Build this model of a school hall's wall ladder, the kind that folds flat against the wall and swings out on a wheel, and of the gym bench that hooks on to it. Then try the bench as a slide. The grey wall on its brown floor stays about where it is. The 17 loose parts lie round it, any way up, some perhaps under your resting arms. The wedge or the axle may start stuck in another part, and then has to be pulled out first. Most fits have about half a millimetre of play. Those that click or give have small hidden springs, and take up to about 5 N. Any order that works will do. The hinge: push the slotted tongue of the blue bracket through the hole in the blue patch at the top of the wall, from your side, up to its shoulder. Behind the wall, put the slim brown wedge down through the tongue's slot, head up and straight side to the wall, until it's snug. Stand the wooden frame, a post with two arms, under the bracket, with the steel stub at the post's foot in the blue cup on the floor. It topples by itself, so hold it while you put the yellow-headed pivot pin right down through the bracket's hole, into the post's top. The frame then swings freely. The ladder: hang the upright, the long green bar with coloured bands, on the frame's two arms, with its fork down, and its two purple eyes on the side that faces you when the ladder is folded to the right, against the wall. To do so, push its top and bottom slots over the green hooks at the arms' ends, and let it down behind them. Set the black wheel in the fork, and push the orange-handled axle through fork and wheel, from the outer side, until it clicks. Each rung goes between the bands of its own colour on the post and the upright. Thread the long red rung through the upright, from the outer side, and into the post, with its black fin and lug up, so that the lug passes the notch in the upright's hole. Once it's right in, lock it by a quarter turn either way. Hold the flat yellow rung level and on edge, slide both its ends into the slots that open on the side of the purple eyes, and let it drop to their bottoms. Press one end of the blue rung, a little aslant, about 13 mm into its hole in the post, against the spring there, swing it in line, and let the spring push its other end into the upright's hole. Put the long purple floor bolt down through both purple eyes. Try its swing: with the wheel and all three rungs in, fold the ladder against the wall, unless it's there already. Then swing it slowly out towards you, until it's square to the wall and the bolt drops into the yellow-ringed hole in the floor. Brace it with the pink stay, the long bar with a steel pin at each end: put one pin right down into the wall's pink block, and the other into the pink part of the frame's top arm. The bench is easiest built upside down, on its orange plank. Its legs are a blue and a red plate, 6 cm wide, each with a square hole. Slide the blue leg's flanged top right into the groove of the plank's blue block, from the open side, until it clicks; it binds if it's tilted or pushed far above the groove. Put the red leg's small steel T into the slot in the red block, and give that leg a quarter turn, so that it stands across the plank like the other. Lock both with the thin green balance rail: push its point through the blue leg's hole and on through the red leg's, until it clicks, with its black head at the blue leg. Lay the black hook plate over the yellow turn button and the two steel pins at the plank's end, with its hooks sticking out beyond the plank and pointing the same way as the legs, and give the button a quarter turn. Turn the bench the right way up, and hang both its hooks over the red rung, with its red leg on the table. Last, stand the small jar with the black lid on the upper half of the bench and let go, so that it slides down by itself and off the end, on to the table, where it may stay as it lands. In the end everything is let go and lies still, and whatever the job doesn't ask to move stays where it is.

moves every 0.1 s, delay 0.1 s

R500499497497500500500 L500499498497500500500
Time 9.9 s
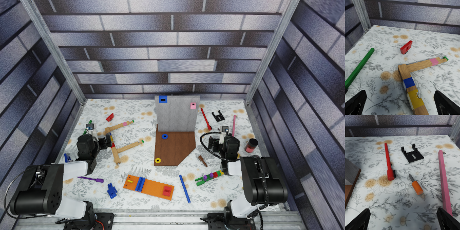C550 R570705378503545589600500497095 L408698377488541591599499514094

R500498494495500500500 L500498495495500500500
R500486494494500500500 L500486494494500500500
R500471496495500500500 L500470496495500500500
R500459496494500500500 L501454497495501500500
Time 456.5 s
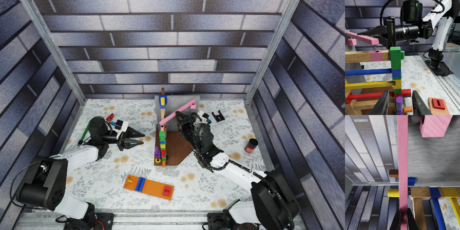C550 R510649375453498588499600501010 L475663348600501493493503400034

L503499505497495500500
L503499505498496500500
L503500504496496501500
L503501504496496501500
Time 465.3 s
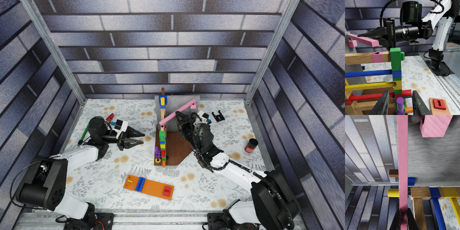C550 R510649375453498588499600501010 L475662348600501493493505400033

L503502505496496501500
L503501505496496501500
L503500505497496501500
L503500505497495500500
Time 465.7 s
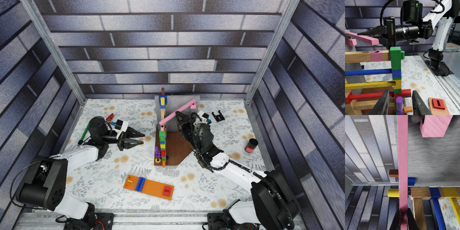C550 R510649375453498588499600501010 L475663348600501493493503400033

L503499505497495500500
L503499505498496500500
L503501504497496501500
L503502504496496501500
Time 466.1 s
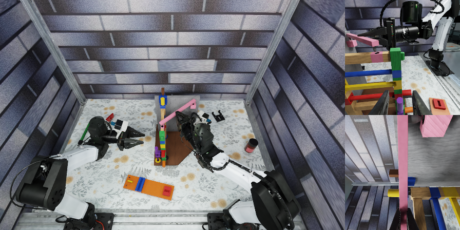C550 R510649375453498588499600501010 L475662348600501493493505400033

L503501504496496501500
L503500504497496501500
L503500504497496500500
L503499505497496500500
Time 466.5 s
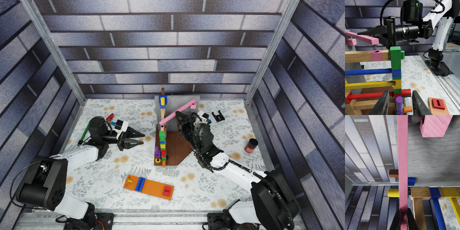C550 R510649375453498588499600501010 L475663348600501493493503400033

L503499505498496500500
L503501505496496501500
L503501505496496501500
L503501505496496501500
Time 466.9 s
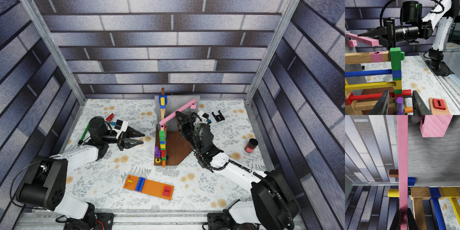C550 R510649375453498588499600501010 L475663348600501493493504400033

L503500505497496501500
L503500505497495500500
L503499505497495500500
L503499505498496500500
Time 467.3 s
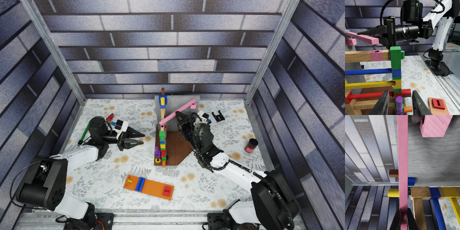C550 R510649375453498588499600501010 L475663348600501493493504400033

L503501504497496501500
L503502504496496501500
L503501504496496501500
L503500504497496500500
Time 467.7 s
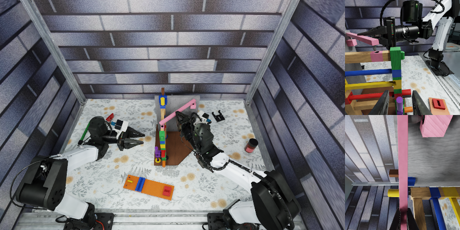C550 R510649375453498588499600501010 L475663348600501493493504400033

L503500504497496500500
L503500505497496500500
L503501504496496501500
L503502504496496501500
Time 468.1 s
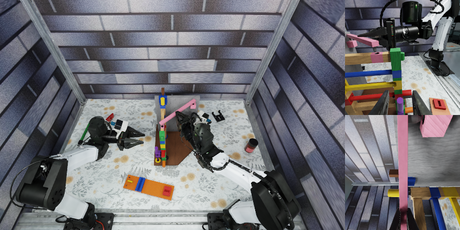C550 R510649375453498588499600501010 L475662348600501493493505400033

L503502504495496501500
L503501504496496501500
L503501505497496501500
L503500505497496500500
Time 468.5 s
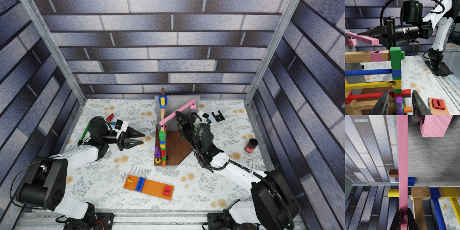C550 R510649375453498588499600501010 L475663348600501493493503400033

L503499505497496500500
L503499505498496500500
L503501505497495501500
L503502505496495501500
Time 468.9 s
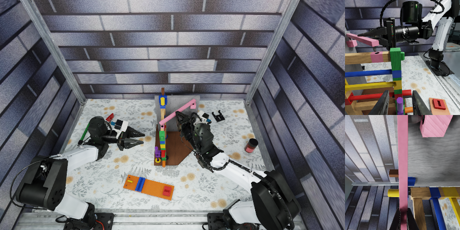C550 R510649375453498588499600501010 L475662348600501493493505400033

L503502505496496501500
L503501504496496501500
L503500504497496500500
L503500504497496500500
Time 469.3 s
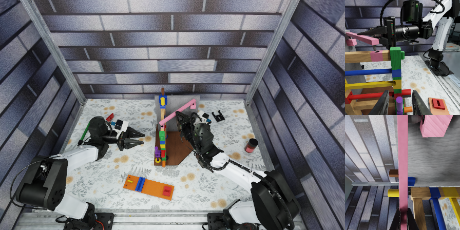C550 R510649375453498588499600501010 L475663348600501493493504400033

L503500504497496500500
L503501504496496501500
L503502504496496501500
L503502504496496501500
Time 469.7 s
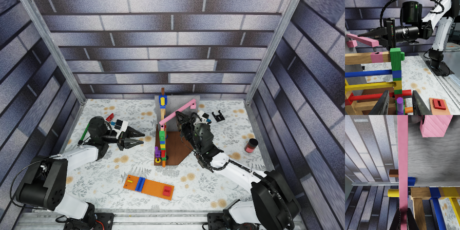C550 R510649375453498588499600501010 L475663348600501493493504400033

L503501504496496501500
L503500505497496501500
L503500504497496500500
L503499505497496500500
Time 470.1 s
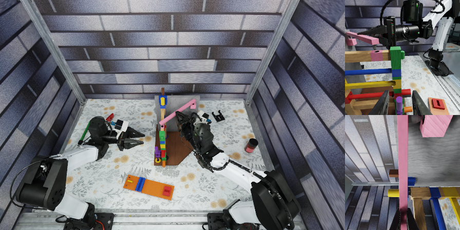C550 R510649375453498588499600501010 L475663348600501493493503400033

L503499505498496500500
L503501505497496501500
L503502505496496501500
L503501505496496501500
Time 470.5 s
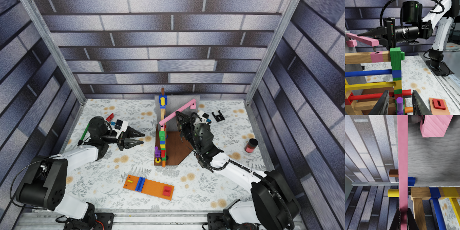C550 R510649375453498588499600501010 L475663348600501493493504400033

L503500505497495501500
L503500505497495500500
L503499505497496500500
L503499504497496500500
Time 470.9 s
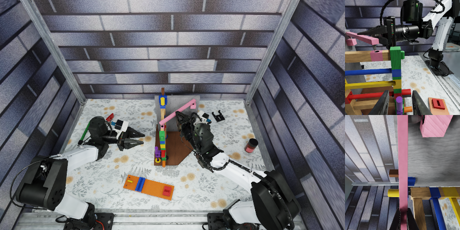C550 R510649375453498588499600501010 L475663348600501493493504400033

L503501504496496501500
L503502504496496501500
L503502504496496501500
L503500504497496501500
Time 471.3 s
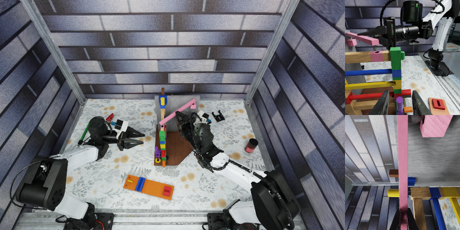C550 R510649375453498588499600501010 L475663348600501493493503400033

L503500504497496500500
L503500505497496500500
L503499505498496500500
L503501505497496501500
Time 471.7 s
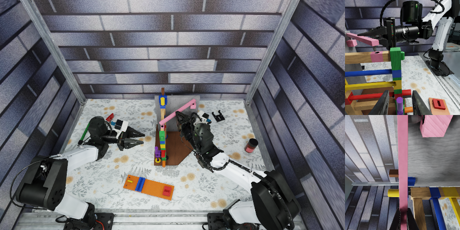C550 R510649375453498588499600501010 L475662348600501493493505400033

L503502505496496501500
L503502505496496501500
L503500505496496501500
L503500505497495500500
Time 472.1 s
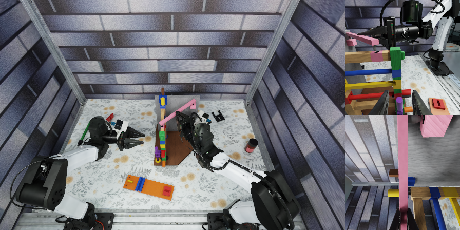C550 R510649375453498588499600501010 L475663348600501493493503400033

L503500505497495500500
L503500505497496500500
L503501504496496501500
L503502504496496501500
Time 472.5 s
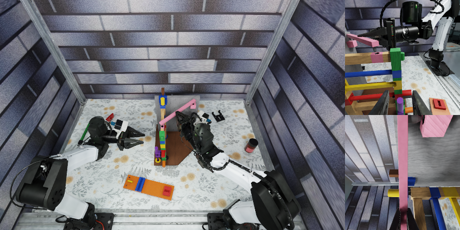C550 R510649375453498588499600501010 L475662348600501493493505400033

L503502504496496501500
L503501504496496501500
L503500504497496501500
L503500504497496500500
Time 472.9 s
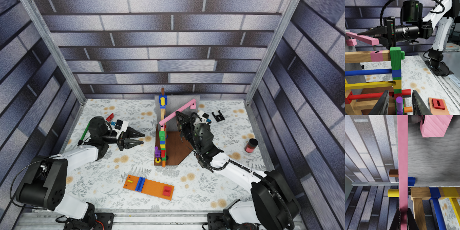C550 R510649375453498588499600501010 L475663348600501493493503400033

L503499504497496500500
L503499505498496500500
L503501505497496501500
L503501505496496501500
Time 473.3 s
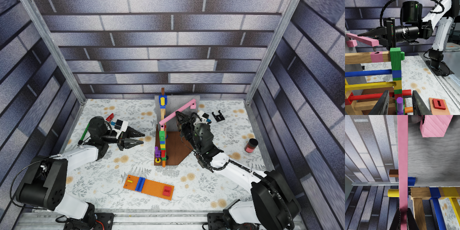C550 R510649375453498588499600501010 L475662348600501493493505400033

L503501505496496501500
L503500505497496500500
L503500505497496500500
L503500505497495500500
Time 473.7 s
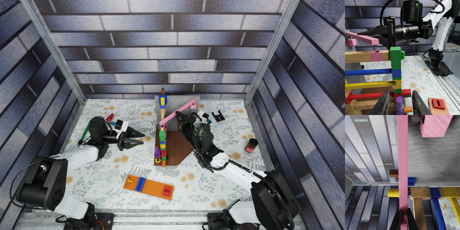C550 R510649375453498588499600501010 L475662348600501493493504400033

L503501505496495501500
L503502505496496501500
L503502504496496501500
L503501504496496501500
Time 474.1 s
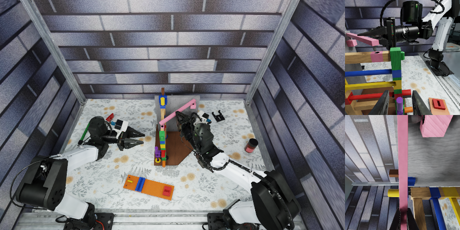C550 R510649375453498588499600501010 L475663348600501493493504400033

L503501504497496501500
L503500504497496500500
L503499504497496500500
L503499504497496500500
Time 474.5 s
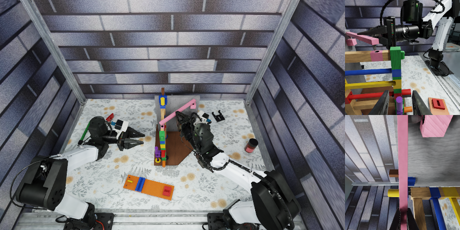C550 R510649375453498588499600501010 L475663348600501493493504400033

L503501504497496501500
L503502504496496501500
L503502504496496501500
L503500505497496501500
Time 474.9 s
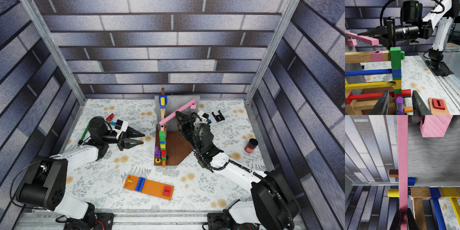C550 R510649375453498588499600501010 L475663348600501493493504400033

L503500505497496500500
L503500505497496500500
L503499505498496500500
L503501505496496501500
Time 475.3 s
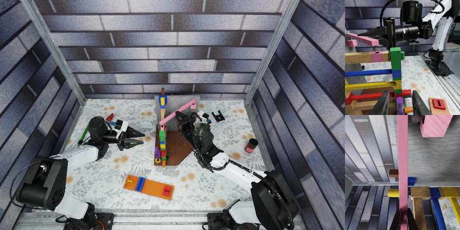C550 R510649375453498588499600501010 L475662348600501493493505400033

L503502505496495501500
L503502505496495501500
L503501505497496501500
L503500504497496501500
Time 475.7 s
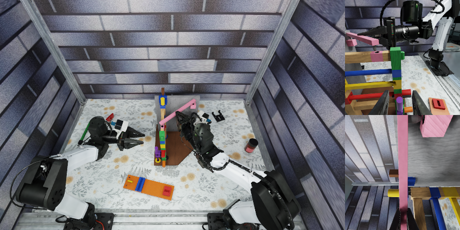C550 R510649375453498588499600501010 L475663348600501493493504400033

L503500504497496500500
L503499504497496500500
L503499504497496500500
L503501504496496501500
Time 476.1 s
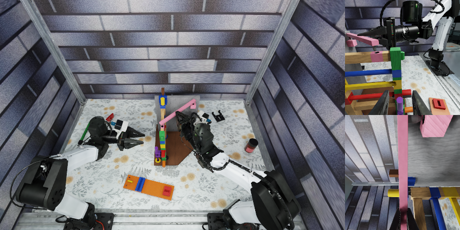C550 R510649375453498588499600501010 L475662348600501493493505400033

L503501504496496501500
L503501504496496501500
L503500505497496500500
L503500505497496500500
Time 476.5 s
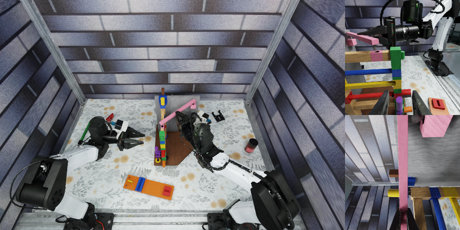C550 R510649375453498588499600501010 L475663348600501493493503400033

L503500505497496500500
L503501505496496501500
L503502505496496501500
R500500500500499501491 L503502505496496501500
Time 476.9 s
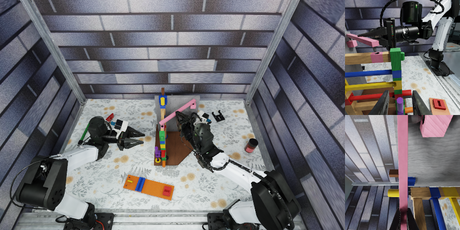C550 R510649375453498588499600501010 L475663348600501493493504400033

L503501505497495501500
R499500500500497501491 L503500505497495501500
R499500499500497501491 L503500505497496500500
R499500500 L503499504497496500500
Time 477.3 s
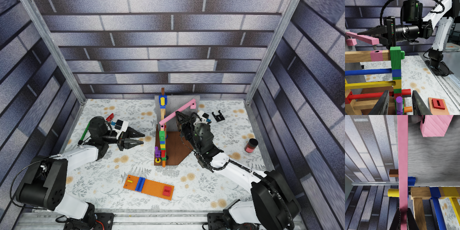C550 R510649375452498588499600502010 L475663348600501493493503400033

R498500500 L503499504497496500500
R498501499 L503501504496496501500
R498502499 L503502504496496501500
R498504500 L503502504496496501500
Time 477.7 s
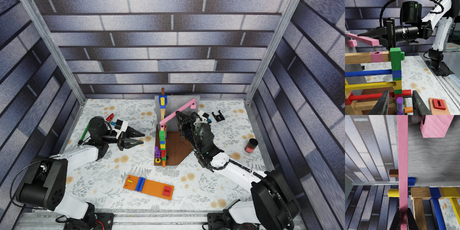C550 R510649375452498588499600502010 L475663348600501493493504400033

R497506500499498500491 L503501504497496501500
R498508500 L503500505497496500500
R498511500 L503500504497496500500
R497514499498498499491 L503499505497496500500
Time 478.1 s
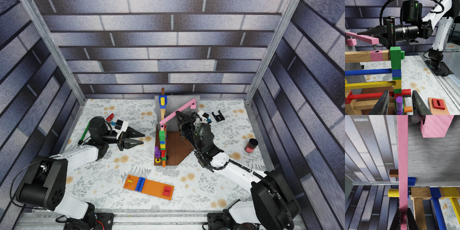C550 R510649375452498588498600502010 L475662348600501493493504400033

R497516500497498498491 L503501505496496501500
R497519500496498497491 L503502504496496501500
R497521500495498497491 L503502504496496501500
R497524499495498497491 L503501505497496501500
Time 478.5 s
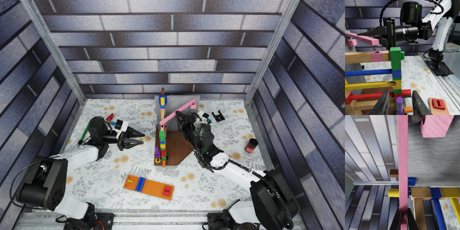C550 R510649375452497588498600503009 L475663348600501493493504400033

R497526499494498496491 L503500505497496501500
R497528499494498496491 L503500505497496500500
R497531499493498496491 L503499505497495500500
R497533499492498496491 L503499505498495500500
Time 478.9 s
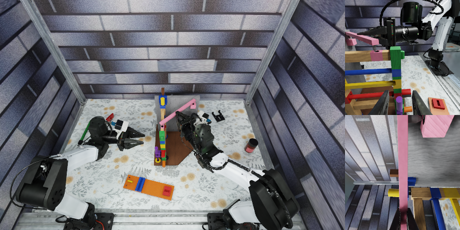C550 R510650375452496588498600504009 L475663348600501493493504400033

R497534499492499495491 L503501505497496501500
R498535499491499495491 L503502504496496501500
R498538499490499494491 L503501504496496501500
R499539500489499494491 L503500504496496501500
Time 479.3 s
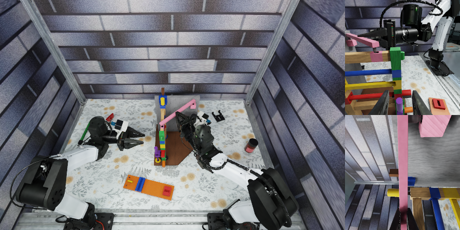C550 R510650375452495587497600505010 L475663348600501493493504400033

R499542500488499493491 L503500504497496500500
R499545499487499492491 L503499504497496500500
R498545499487499492491 L503499505498496500500
R498545499487499492491 L503501504497496501500
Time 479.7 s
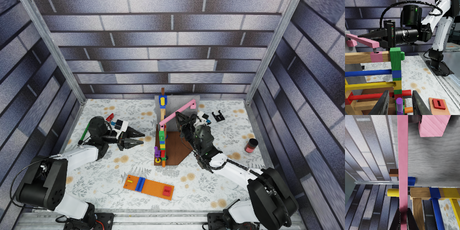C550 R510650375452495587497600504010 L475662348600501493493505400033

R499544499488499492491 L503502504496496501500
R499544500488499492491 L503501504496496501500
R499544499488499492491 L503500505496496501500
R498544499488499492491 L503500505497496500500
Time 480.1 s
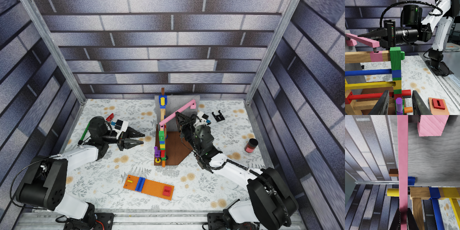C550 R510650375452494587496600504010 L475663348600501493493503400033

R498544499487499492491 L503499505497496500500
R499544499487499492491 L503499505498496500500
R499544500487499491491 L503501505497495501500
R499544500487499491491 L503502505496495501500
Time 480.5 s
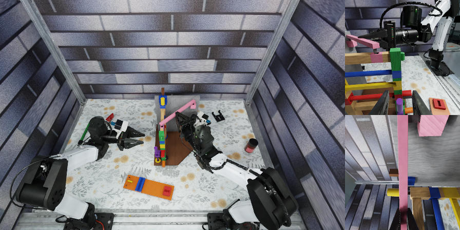C550 R510650375452494587496600505010 L475662348600501493493505400033

R498544499487499491491 L503502505496496501500
R498544499487499491491 L503500504496496501500
R498544499487499492491 L503500504497496500500
R499544500487499491491 L503500504497496500500
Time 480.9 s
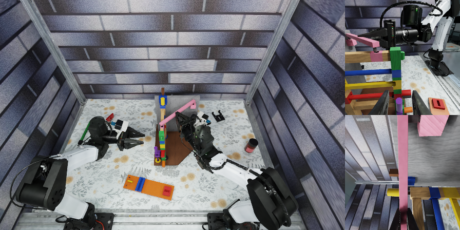C550 R510650375452494587496600505010 L475663348600501493493503400033

R499544500487499491491 L503499504498496500500
R499544500487499491491 L503501504496496501500
R498544499487499491491 L503502504496496501500
R498544499487499491491 L503502504495496501500
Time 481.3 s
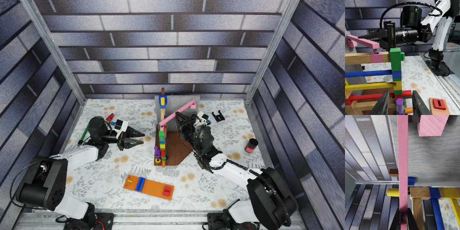C550 R510650375452494587496600504010 L475663348600501493493504400033

R498544499488499492491 L503501504497496501500
R499543499488499492491 L503500504497496500500
R499543499487499492491 L503500505497496500500
R498543499487499491491 L503500505497496500500
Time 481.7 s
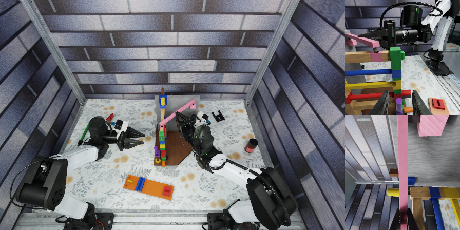C550 R510650375452494587496600505010 L475662348600501493493505400033

R498543499487499491491 L503501505496496501500
R498543499487499491491 L503502505496496501500
R499543500487499491491 L503502505495496501500
R499543500487499491491 L503501505496496501500
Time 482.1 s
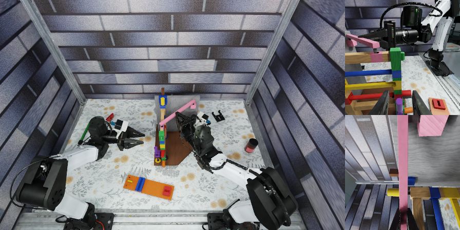C550 R510650375452494587496600505010 L475663348600501493493504400033

R498543499487499491491 L503501505497495501500
R498543499487499491491 L503500505497495500500
R498543499487499491491 L503500505497496500500
R499543500487499491491 L503500504497496500500
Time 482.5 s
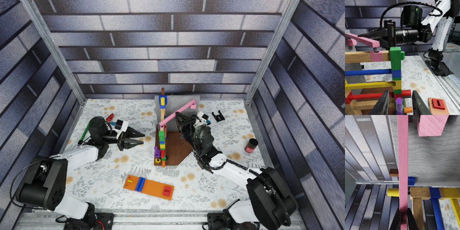C550 R510650375452494587496600505010 L475662348600501493493504400033

R499543500487499491491 L503501504496496501500
R498543499487499491491 L503502504496496501500
R498543499487499491491 L503502504496496501500
R498543499487499491491 L503501504497496501500
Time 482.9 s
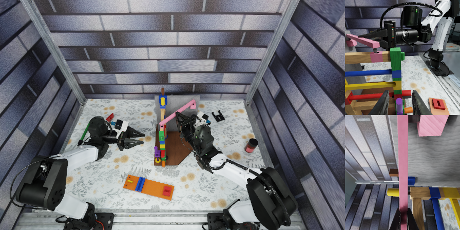C550 R510650375452494587496600505010 L475663348600501493493504400033

R499543500487499491491 L503501504497496501500
R499543500487499491491 L503500504497496500500
R498543499487499491491 L503499505497496500500
R498543499487499491491 L503499505497496500500
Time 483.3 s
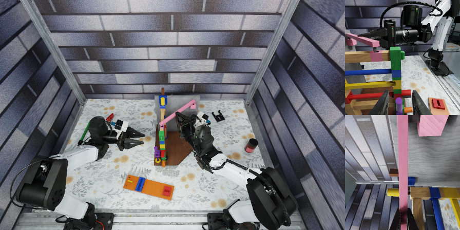C550 R510650375452494587496600505010 L475663348600501493493504400033

R498543499487499491491 L503501504496496501500
R499543500487499491491 L503501505496496501500
R499543500487499491491 L503502505496496501500
R499543499487499491491 L503500505497496501500
